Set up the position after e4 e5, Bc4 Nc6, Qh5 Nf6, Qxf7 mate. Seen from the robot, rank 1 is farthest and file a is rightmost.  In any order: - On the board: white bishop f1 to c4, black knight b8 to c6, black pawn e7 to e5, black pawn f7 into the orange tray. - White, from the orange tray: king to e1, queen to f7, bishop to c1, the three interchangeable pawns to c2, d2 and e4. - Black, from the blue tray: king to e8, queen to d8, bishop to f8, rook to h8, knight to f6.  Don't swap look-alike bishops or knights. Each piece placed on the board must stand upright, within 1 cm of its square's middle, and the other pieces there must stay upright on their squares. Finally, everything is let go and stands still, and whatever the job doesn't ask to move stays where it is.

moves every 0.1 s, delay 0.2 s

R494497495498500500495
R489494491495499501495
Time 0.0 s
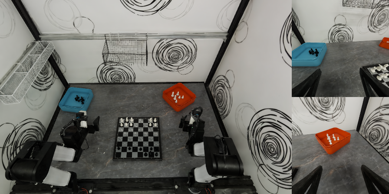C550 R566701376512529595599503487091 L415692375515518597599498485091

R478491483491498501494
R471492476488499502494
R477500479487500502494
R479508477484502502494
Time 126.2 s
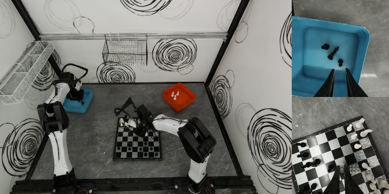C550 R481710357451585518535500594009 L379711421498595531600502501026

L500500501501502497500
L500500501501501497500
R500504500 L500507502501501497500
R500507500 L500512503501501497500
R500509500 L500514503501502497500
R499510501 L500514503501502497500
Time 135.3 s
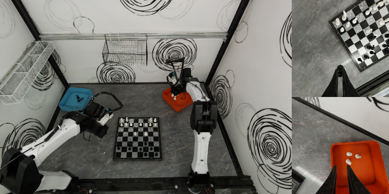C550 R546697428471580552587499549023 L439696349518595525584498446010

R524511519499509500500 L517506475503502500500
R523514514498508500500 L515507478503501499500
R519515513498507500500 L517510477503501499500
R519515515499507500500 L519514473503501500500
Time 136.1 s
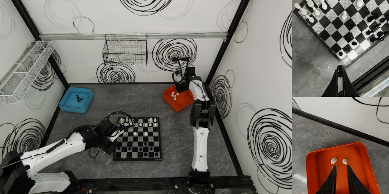C550 R557704440477580555592500538023 L453703331520596520576498436010

R507511504500503500500 L507510490504499499500
R507512505 L505509494504498499500
R507511504 L502507497503498499500
R507507504 L500507499503498499500
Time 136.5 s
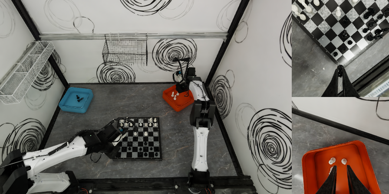C550 R557705440478581555593501537023 L456706327521596521575498434010

R506503505502503499500 L499509499503498500500
R506503505502503499500 L499511498
R506503504 L499512497
R505503503 L499512498
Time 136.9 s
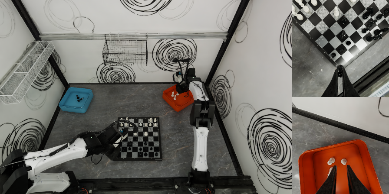C550 R558707440478581555593501536023 L457707326522595522576498435010

R505504502 L498509499
R505504502 L498506500
R505504502 L498504500
R505504502 L497504500
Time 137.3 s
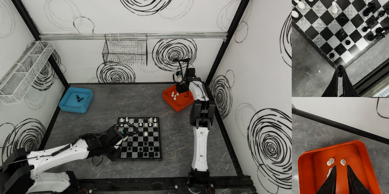C550 R558707441478580555593500536023 L458709326521595522576498435010

R504505502 L496505499
R504504502 L496505499
R505504502 L496505499
R505505502 L496505499
R505504502 L496505499
R504504502 L496503499
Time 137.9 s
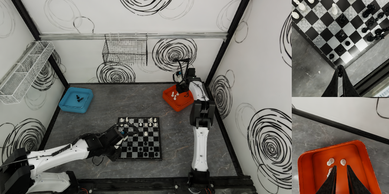C550 R558707441479580555593500536023 L458710326522595523576498435010

R504504502 L498500500
R504504502 L500498501
R504504502 L500498501
R505505502 L500498501
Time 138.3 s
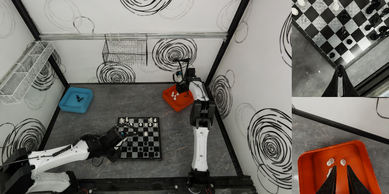C550 R558707441479580555593500536023 L457711325520595523576500436010

R504505501
R504505501
R504505500
R504504500
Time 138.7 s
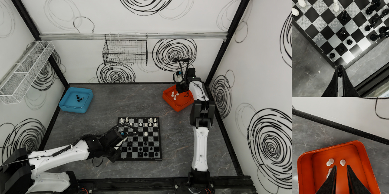C550 R558706441479580556593500536023 L457711326520595524577500436010

R504504500
R504504500
R504504500
R503503500
R502501501
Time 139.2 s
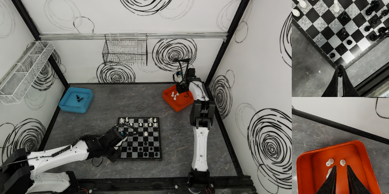C550 R558707441479580556594500535023 L457711326521595524577500436010

hold
hold
hold
hold
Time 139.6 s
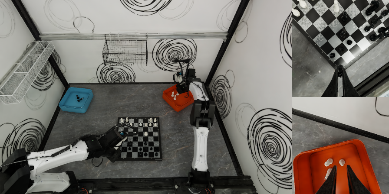C550 R559708441480580556594500534023 L457711326521595524577500436010

R501506501 L501505500
R501512502 L501508500
R502515502 L501510501
R501516502 L501509501
R501516501 L502509501
R501516500 L501510501
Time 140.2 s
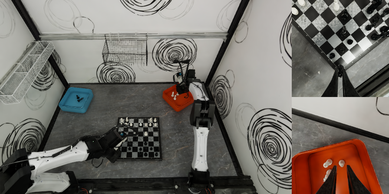C550 R559710441480580557594499534023 L457712326521595525577500436010

R500516500 L501510501
R500514501 L501510500
R500514501 L501509500
R500512501 L501507500
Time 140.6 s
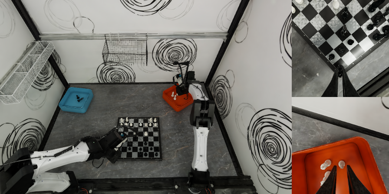C550 R559713441480580556594499534023 L457714326521594525577500436010

R500510501 L500506500
R500508501 L500505501
R500506500 L500505500
R500505500 L500504500
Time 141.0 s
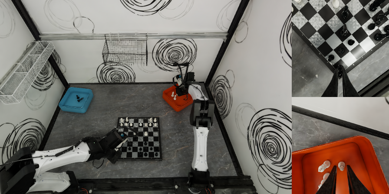C550 R559715441480580557594499534023 L457715326522594525577499436010

R500505500 L500504499
R500505500 L499504500
R500505500 L499504499
R500505499 L499504499
R500504500 L500504499
R500503500 L499504500
R500502500 L499504500
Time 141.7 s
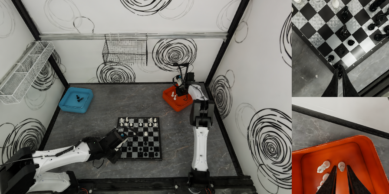C550 R559716441480580556594499534023 L457715326522594525577499436010

L499504499
L500504499
L500504499
L499504500
L499504500
L499504499
L500504499
L500504499
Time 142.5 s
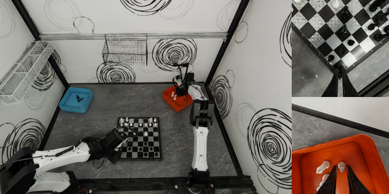C550 R559716441480580556594500534023 L457715326522594525577499436010

L499504500
L499504500
L499504499
L500504499
L500504499
L499504500
R500500500500499500495 L499504500499500501514
R500500500500500500495 L499504500499500501514
R500500500500500500494 L500504499499500501509
R500499500500499500494 L500504499
R500499500500499501494 L500504499
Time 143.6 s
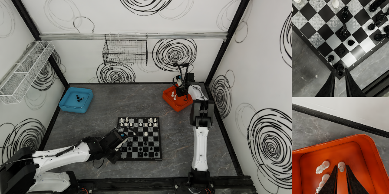C550 R560716441480580556594500534018 L457715326522594525577499436023

R499500500500499501495 L500504499
R499499500500499500495 L499504499
R498499500500499500495 L499504499
R498499500500499500495 L499504499
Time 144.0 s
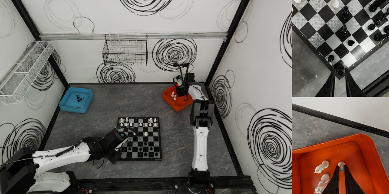C550 R560717441480580556594500534010 L457715326522594525577499436023

R498499500500499500495 L499504499
R498491500500499500507 L499496500
R498484500 L499488500
R498473500 L499476499
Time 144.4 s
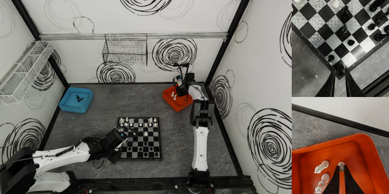C550 R560717441480580556594500534010 L457715326522594525577499436023

R498465499 L501464500
R494454494 L492456512500499499509
R491447488498500501500 L479457521500498500509
R483454478497503501500 L468469527499497502505
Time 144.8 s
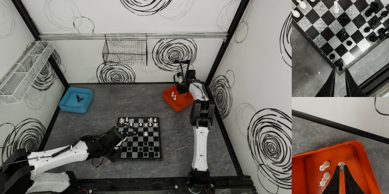C550 R560709443480579558594499534010 L458709327522594526577499436025

R476459471497505501500 L467479525498499502500
R469459466498506501500 L471485524498502501500
R473456475501505500500 L481489516498504500500
R474458478504507500500 L484489519499504499500
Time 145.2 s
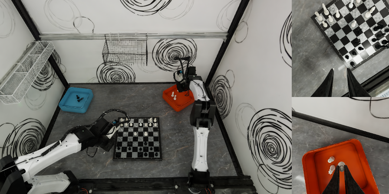C550 R557703438481582554595501532010 L448700337520593530582501443031

R475467476505510500500 L483490523500503499500
R472476470504511500500 L479491529
R476474480506509500500 L485491523500502499500
R475469484508509500500 L486492524500503498500
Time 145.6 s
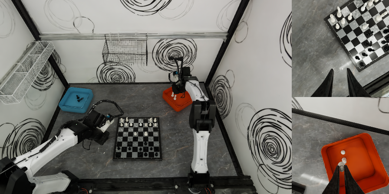C550 R548699429484584552596501527010 L439698345519593530584501445031

R476468483509511500500 L484492527501503497500
R473471476507512500500 L479493533501501497500
R477471481507510501500 L486493527502502497500
R476471482508510501500 L488492529503503497500
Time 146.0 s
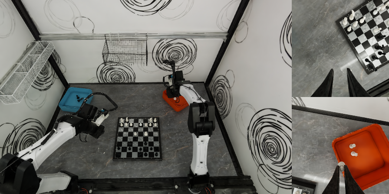C550 R540699420489584553598500521010 L431698353517594530585501448031

R477474480507511501500 L486491532504503496500
R475476474506512501500 L480491539504501496500
R478475480507510501500 L485491533504501496500
R477476479507510501500 L487491532504502497500
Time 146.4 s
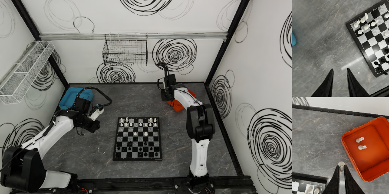C550 R531698413493584554599500514010 L424698360517594531587501450031

R479478478507511501500 L486491534504502496500
R476481473506513501500 L480492540504500496500
R480480478506510501500 L484493533504500497500
R480482478506511502500 L485493532504501497500
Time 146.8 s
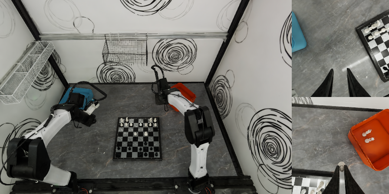C550 R522698405497584555600499508010 L416697370517593533588501453031

R481484476506512501500 L484492534504501496500
R478487472506513501500 L478492540504500496500
R482486477506511501500 L482494531504500497500
R483488477505511501500 L484494530503501497500
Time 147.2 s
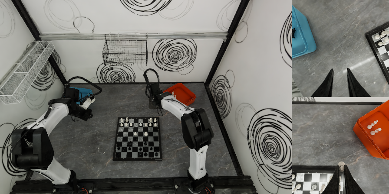C550 R513699398501583555600499501010 L409697379516592535590501456031

R485491477505512501500 L484493532503501496500
R483495474505513501500 L478493539504500496500
R487495476504510500500 L482496528502500496500
R490499480504509500500 L483498525501500497500
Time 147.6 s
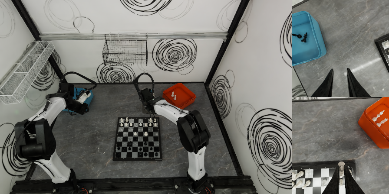C550 R504700391504583556600499495010 L401696390515591538591502459031

R496503484503510499500 L483498528501501496500
R496508483503510499500 L479498534502500496500
R497506487503508499500 L483500525501500496500
R498510489502506498500 L483503523500500496500
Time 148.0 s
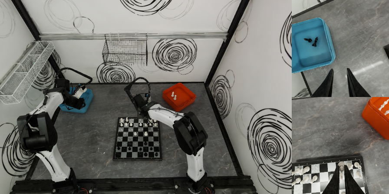C550 R499702385506582557599501489010 L393696399514590541592502462031

R502511495502505498500 L483505525500500496500
R504513496502505498500 L478505533501499496500
R503510496502504497500 L483507524501500496500
R503504497502503498500 L484510522500500496500
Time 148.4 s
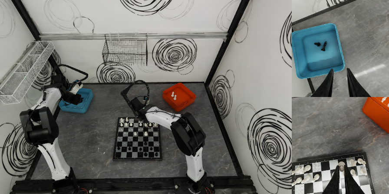C550 R497705382507582557599501485010 L386697408513589543594503465031

R502500498502502498500 L485513523500500496500
R504498498502502498500 L482514530502500496500
R504499498502502497500 L486513522501500496500
R504499498502502497500 L489516515500500496500
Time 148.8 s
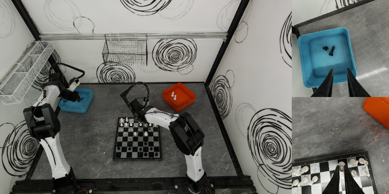C550 R496708382508582557599501484010 L378701417512589545595503468031

R504499498502502497500 L493514512500501496500
R504499498502502497500 L495513513501501496500
R504499498502502497500 L495513512501501496500
R504499497 L496511510501501497500
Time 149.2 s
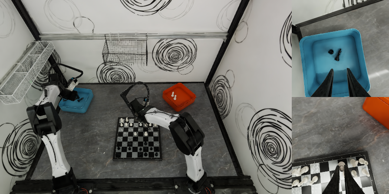C550 R496707382508581557599501484010 L373706422512589545595502470031

R504500498 L498506509502501497500
R503500498 L499504508502501497500
R502499499 L499504509503502497500
R502499499 L499507509503502497500
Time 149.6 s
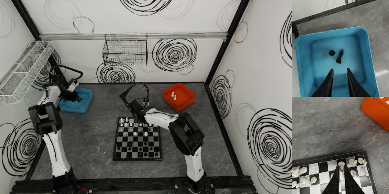C550 R497707381510580558599500483010 L372710423512589544596501471031

R502499499 L498509509503502497500
R501499498 L499509509503501498500
R501499498 L500507508503501498500
R501499498 L501505506502502498500
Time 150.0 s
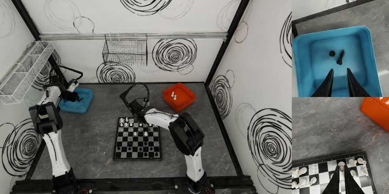C550 R497707381511580559598499483010 L372712424512589544596501471031

R501499499 L501505504501502497500
R502499499 L501506503501502497500
R502499499 L502506503501502497500
R501499499 L502505503501502497500
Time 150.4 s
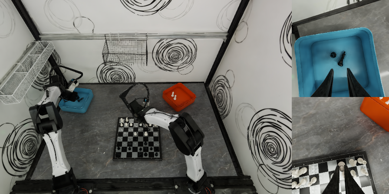C550 R497707381511580559598500483010 L371712425512588545596502471031

R502500499 L502505503501502497500
R502499499 L502505503501502497500
R501499499 L502505503501502497500
R501499499 L501505503501502497500
R502499499 L501505503
R501499499 L500502503
R501499499 L500499504
R502499499 L500497504
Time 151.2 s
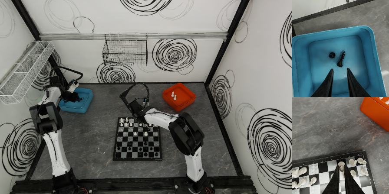C550 R497707381511580559598499483010 L371714425514588545595500470031

R501499499 L500497504
R501499499 L500497504
R502499499 L500497504
R501499499 L500497504
R501499499 L500497503
R501499499 L500498502
R501499499 L500498501
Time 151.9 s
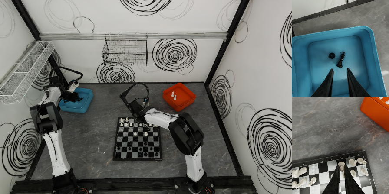C550 R497707381511580559598499483010 L372714425515588545595499470031

R502499499 L499498501
R501499499
R501499499
hold
R501504499 L499506502
R501508499 L499512503
R501509499 L499515503
R500510500 L500517502
R499509502 L500515500
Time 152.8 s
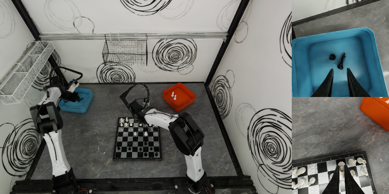C550 R497708381511580558598499482010 L371714426515587546595500469031

R499509502 L500514499
R498509502 L501515497
R499508501 L502518496
R499509501 L502520495
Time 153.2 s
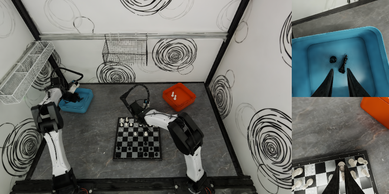C550 R498710381511581558598499482010 L371717428515587547595501469031

R499507501 L502517495
R498505502 L502514495
R499504502 L502511495
R499503501 L502509495
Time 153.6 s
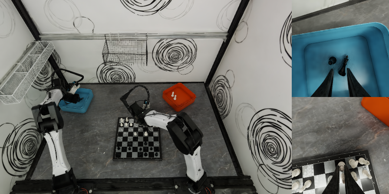C550 R498712381511581558598499482010 L371720428515587547595501469031

R499503501 L502510494
R499503501 L502510494
R499503501 L502510494497500499500
R499503501 L502510494497500499500
R499503501 L502510494
R499503501 L502509494
R500502501 L502508494
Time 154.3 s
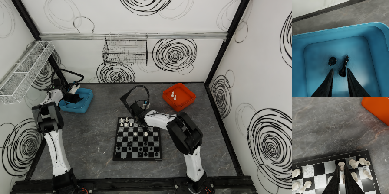C550 R498712381511580558598499482010 L371720428515587548595501469031

R500501500 L502508494
L502508494
L502508494
L502508494
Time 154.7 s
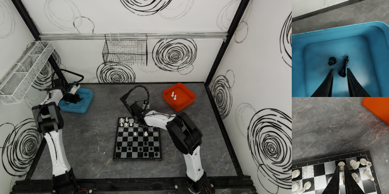C550 R497713381511580558598499482010 L371720428515587548595501469031

L502508494
L502506495
L501503498
hold
hold
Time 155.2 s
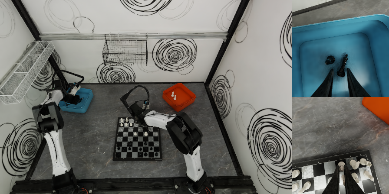C550 R497713381511580558598499482010 L371722426515588546595500469031

hold
R500500500500500501514 L500500499500500500495
R500500500500500501513 L500500500500500500495
R500500500500500501508 L500500499500500500494
R499498501 L500500500500500500494
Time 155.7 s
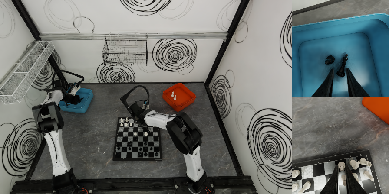C550 R497713381511580558598499482019 L371722426515588546595499469029

R499498501 L500499500500500500494
R499498501 L500499500500500500494
R499498501 L500499500500500500494
R499498501 L500499500500500500494
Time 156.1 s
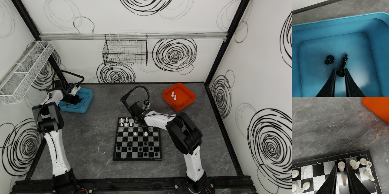C550 R498713381511580558598499482023 L371722426515588546595499469021

R499498501 L500499500500500500495
L500499500500500500495
R499491501 L500492500500500500507
R499484501 L500485500
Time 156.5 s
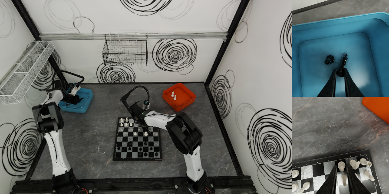C550 R498713381511580558598499482023 L371722426515588546595499469019

R499475501 L500475500
R499466501 L500466500
R495459491500497501500 L501453493
R491454480499494501500 L503445484501499501500
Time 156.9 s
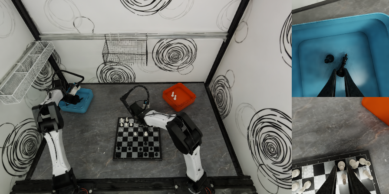C550 R497711381512581558598498482023 L371720426516588545595499469019

R485459468497490502500 L505443472501498501500
R480468461496487502500 L506439465503497501500
R480478458495487501500 L505444463504496502500
R482487456494486500500 L504457461504495502500
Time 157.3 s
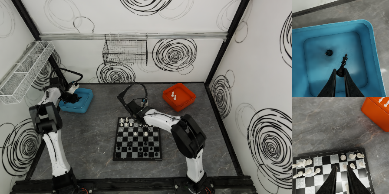C550 R494702376508581558599499488023 L373713421516589542595497470019

R484493454493486499500 L504469461504494502500
R486495454493486499500 L503476462504494502500
R485496454493485499500 L502478464505494503500
R484497454493485500500 L501477466507493504500
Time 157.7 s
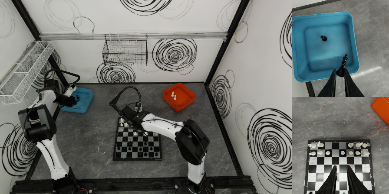C550 R486699364500583556600499501023 L376705405517590541596495472019

R485499455493485499500 L501478466507493504500
R485502456494486499500 L500479466507493504500
R486506458494486499500 L499482466507493505500
R487507459494486499500 L499486465506493505500
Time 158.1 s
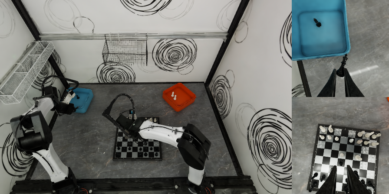C550 R480699351493586551599499515023 L379704391515590541597494476019

R489509466495488500500 L500490465505494504500
R490510472496490500500 L500493466505494504500
R491511477497491501500 L500497466505494504500
R493510483497493501500 L501503466505494504500
